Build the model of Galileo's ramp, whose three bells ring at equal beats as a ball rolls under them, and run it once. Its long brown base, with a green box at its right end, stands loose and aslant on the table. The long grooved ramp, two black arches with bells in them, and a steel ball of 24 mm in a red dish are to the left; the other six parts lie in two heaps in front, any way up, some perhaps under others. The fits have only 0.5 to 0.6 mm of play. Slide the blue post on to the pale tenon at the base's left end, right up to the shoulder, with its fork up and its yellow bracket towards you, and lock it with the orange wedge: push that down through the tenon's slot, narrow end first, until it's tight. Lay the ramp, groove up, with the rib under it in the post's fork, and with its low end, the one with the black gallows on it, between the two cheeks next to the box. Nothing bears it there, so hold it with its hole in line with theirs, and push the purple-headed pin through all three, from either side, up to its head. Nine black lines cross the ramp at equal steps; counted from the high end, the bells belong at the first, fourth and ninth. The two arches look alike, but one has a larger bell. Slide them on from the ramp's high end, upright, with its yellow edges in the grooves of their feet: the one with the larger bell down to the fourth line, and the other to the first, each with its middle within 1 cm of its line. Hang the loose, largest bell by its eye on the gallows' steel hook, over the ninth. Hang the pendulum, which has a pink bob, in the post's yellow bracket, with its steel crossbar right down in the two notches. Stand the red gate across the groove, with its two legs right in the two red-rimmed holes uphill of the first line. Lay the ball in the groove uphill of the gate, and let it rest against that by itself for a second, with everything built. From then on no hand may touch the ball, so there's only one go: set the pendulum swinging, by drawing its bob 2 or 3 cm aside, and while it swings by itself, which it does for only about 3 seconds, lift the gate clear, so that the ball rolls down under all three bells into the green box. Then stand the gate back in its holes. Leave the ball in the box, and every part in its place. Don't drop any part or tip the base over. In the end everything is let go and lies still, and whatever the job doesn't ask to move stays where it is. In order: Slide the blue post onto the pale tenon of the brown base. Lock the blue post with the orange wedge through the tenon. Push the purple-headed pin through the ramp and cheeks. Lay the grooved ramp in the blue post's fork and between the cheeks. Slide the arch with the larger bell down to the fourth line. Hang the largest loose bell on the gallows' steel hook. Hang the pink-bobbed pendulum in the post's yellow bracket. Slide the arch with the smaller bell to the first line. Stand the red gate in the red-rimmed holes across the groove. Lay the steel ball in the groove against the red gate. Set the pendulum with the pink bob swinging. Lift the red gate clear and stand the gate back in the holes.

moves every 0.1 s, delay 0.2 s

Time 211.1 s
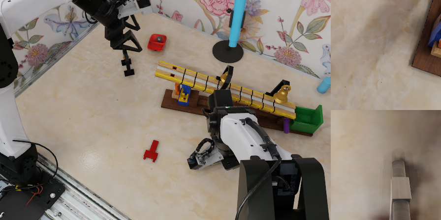C556 R545677328533594509473500596029 L477634403562578508513500401087

L477520514503496497500
L482513513503497498500
L482513513503497498500
L485514511503498498500
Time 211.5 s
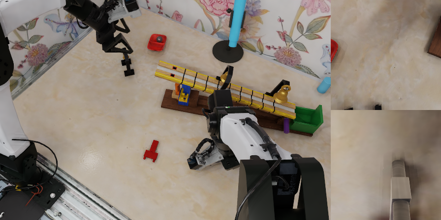C556 R545677328533594509473500596029 L469641407562578512519500402087

L484520508501498498500
L484520507501497499500
L490513506
L494511504501499499500
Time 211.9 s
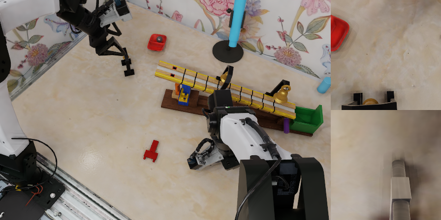C556 R545677328533594509473500596029 L463646410562577515523501403087

L495510503
L494511502499499499500
L494512501
L495512501
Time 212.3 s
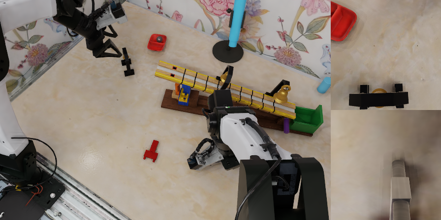C556 R545677328533594509473500596029 L460649412562577517525502403087

L496513500498499500500
L496514499
L496515499497499500500
L497513499
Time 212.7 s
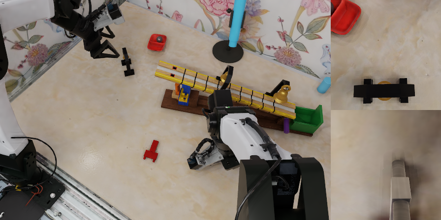C556 R545677328533594509473500596029 L459650412562576518526502403087

L498511500
L500510499
L501510498
L501510498
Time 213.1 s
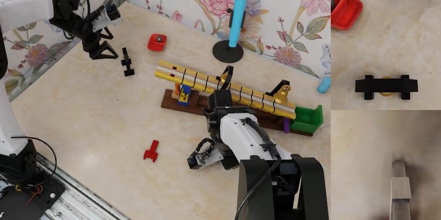C556 R545677328533594509473500596029 L458650413562577518527502404087

L501510498
L501510498
L500508498
L500503499
hold
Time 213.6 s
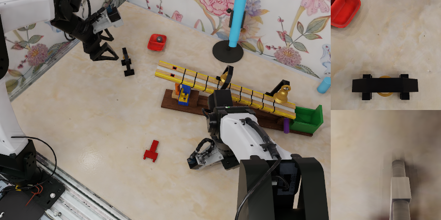C556 R545677328533594509473500596029 L458653412562577517527499404087

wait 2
R497488501501502502490 L509506504
R494476503503504505490 L517514508502500500500
R491473507507509509490 L521519508
R490474508511514512490 L522521506
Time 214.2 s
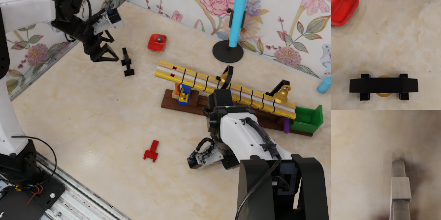C556 R545676329532594510474499596029 L458655413562577517526500404087

R490476508513517515490 L518519504500499501500
R489475510516519516490 L514517505
R488475514518520517490 L509514504
R486476516519520517490 L506512503499498502500
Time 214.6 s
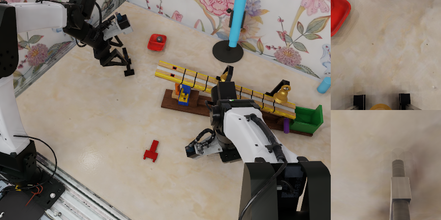C556 R543672332523596513488489599029 L465661414563576515524499403087

R486478517519520517490 L504507502499498502500
R486481515519521518490 L502505502500498502500
R487482515519521518490 L502501502
R487481516519521518490 L502501502
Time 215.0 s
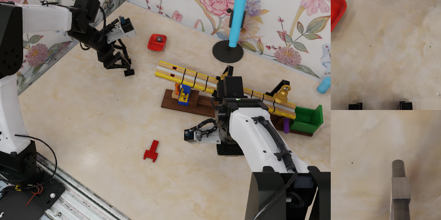C556 R540668336514596525510474596029 L466663414563576515524498403087

R486479519520520518490 L502501501
R485478520521520518490 L502501501500498502500
R485478520522520519490
R486477520522520519490
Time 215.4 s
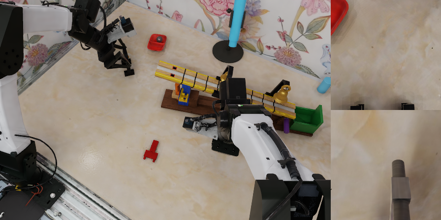C556 R537667340507593535533464588029 L467663414563576515525499403087

R486476522523520519490
R486475523524520518490
R486475523524521518490
R485474524524520519490
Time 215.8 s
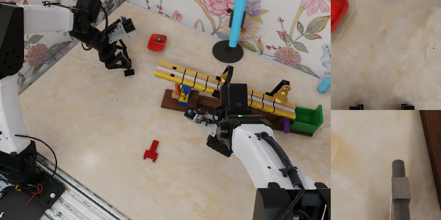C556 R536666343503588548555459573029 L466664414562577516526499404087

R484473524525520519490
R485472524526520519490
R486471524526521518490
R487470524526521518490
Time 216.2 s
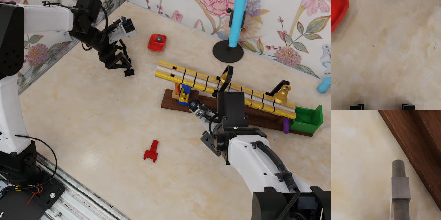C556 R533667346501581559574459554029 L466664414562577516526499404087

R488469525527522518490
R490472523526522518490
R491474522526522518490
R492477521525522518490
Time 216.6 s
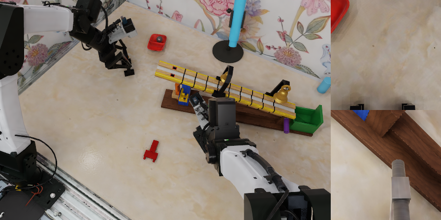C556 R530666350503572569586463534029 L466664414562577516526499404087

R492483520524522518490
R492487519523522519490
R492489517523523519490
R493488516523523519490
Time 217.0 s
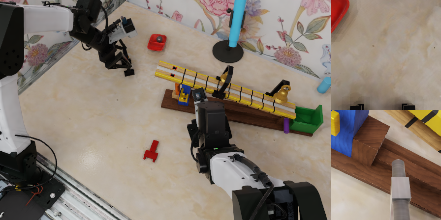C556 R527665355509559580596474508029 L466664414562577516526499404087

R492490515522522518490
R491493513520520518490
R490494513517515514490
R489490514514511510490
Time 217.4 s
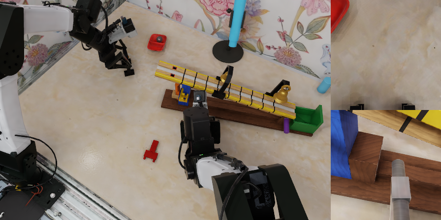C556 R524668358518551584598488487029 L466664414562577516526499404087

R489485516513508507490
R491479516513506506490
R491479515512504505490
R492482513510503504490
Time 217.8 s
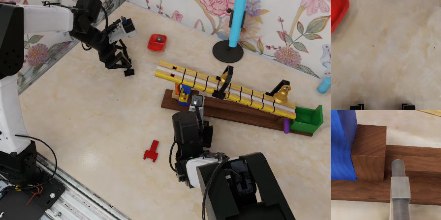C556 R521672359521550584598494479029 L466664414562577516526499404087

R490484512509502503490
R489485512509501502490
R489485511508501502490
R491485510508501502490
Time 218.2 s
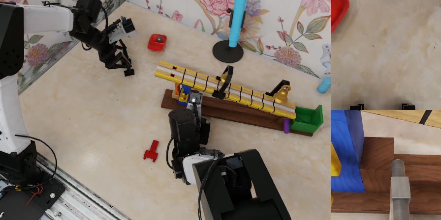C556 R519671362521548585597496478029 L466664414562577516526499404087

R494483509508501502490
R496484507508502502490
R496485506508502502490
R496485506508502502490
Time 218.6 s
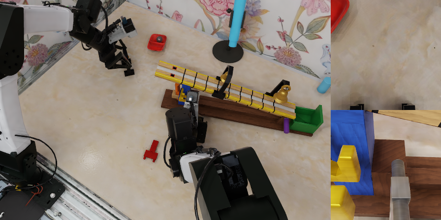C556 R518671363521547586598496478029 L466664414562577516526499404087

R496484506508501502490
R496485506507501502490
R498488505505501502490
R499491503504501501490
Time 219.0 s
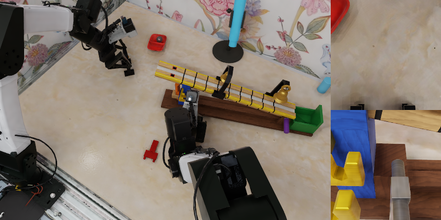C556 R517670364521544587597498478029 L466664414562577516526499404087

R500495501
R500497500
hold
hold
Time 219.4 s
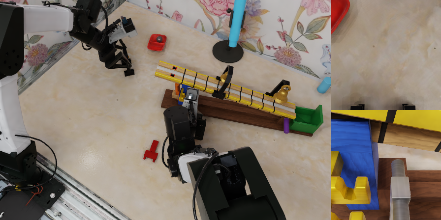C556 R517667365522541589597500476029 L466664414562577516526499404087

hold
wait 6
R499501498 L500500499500500500460
R499500498498500500490 L500500499500500500460
R498500498 L500500500500500500460
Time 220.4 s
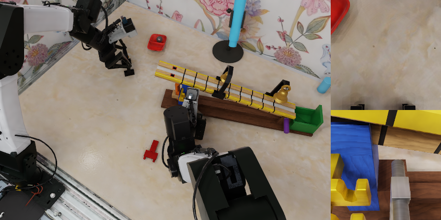C556 R517667365522541589597500476029 L466664414562577516526499404068

R497500499 L500500500500500500460
R496498500 L500500500500500500460
R496496502 L500500500500500500460
R497495503
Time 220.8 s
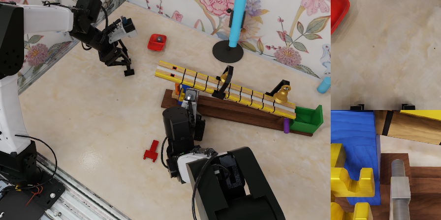C556 R516669364521543588597499477029 L467664414562577516526499404063

R497494504
R497494505
R496493505
R495494505
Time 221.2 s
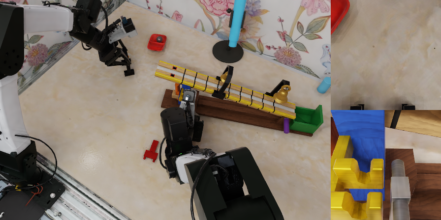C556 R515669364521544587597498477029 L467664414562577516526499404063

R496495505
R495495505
R494495506
R492495506
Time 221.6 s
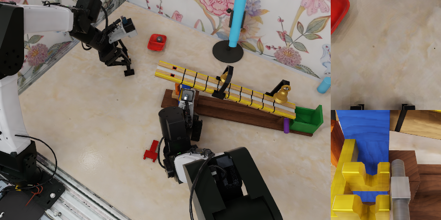C556 R515669364522543587597498476029 L467664414562577516526499404063

R490496506
R491496506
R491497506
R491497506
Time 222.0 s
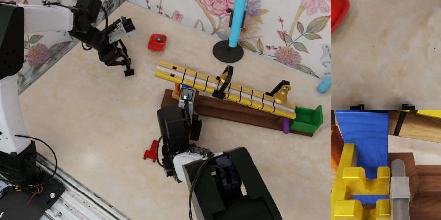C556 R515668364524543587597498475029 L467664414562577516526499404063

R490497506501497501490
R490497506501497501490
R492499505
R497504502
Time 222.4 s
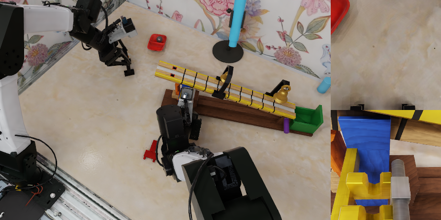C556 R513666365523542588597499475029 L467664414562577516526499404063

R503507500
R505506500
R505504500
R503501500
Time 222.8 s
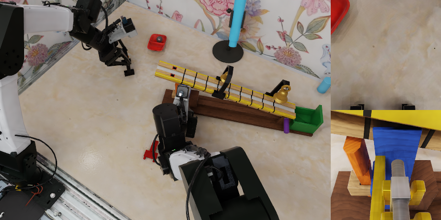C556 R511667365520542588597500478029 L467664414562577516526499404063

R503501500
R503501500
R503501500
R502501499
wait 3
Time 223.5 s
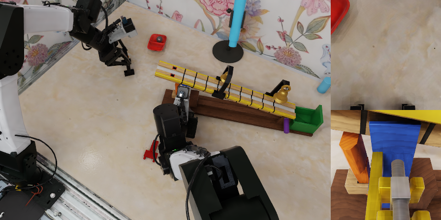C556 R511667366521543588597500477029 L467664414562577516526499404063

R503500500501501500490
R506500501501502500490
R505501501
R505501501
R502501501
R501501501
R501501501
R501502500
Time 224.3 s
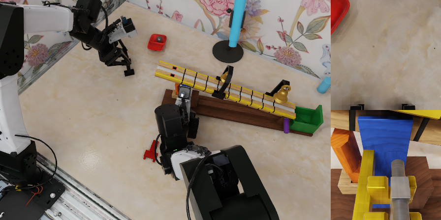C556 R512668366521543588597500477029 L467664414562577516526499404063

R502503500
R502504500
R502505499
R502506499
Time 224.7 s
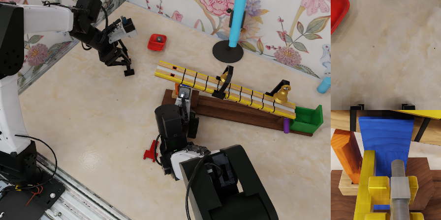C556 R512668366521542588597500477029 L467664414562577516526499404063

R502507499
R502508499
R502509498
R502510497
